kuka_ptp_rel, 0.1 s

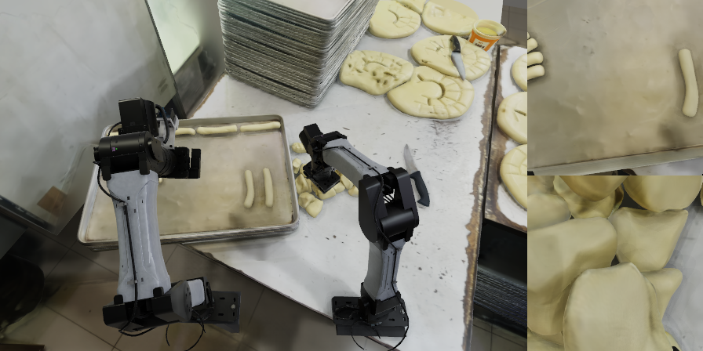R joints 21 115 87 -59 10 73, 374 -118 63, 11 -14 -98, -79 -61 0, 53. L joints 12 76 99 -84 7 10, 273 269 318, 48 -1 -88, 0 -100 1, 95. Camera -99 45 894, 52 3 -86, 3 -100 -1

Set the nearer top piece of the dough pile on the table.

R: PTP_REL {A1 0.08, A2 -0.63, A3 0.81, A4 -1.37, A5 0.00, A6 0.09}
R: GRIP(51.1)
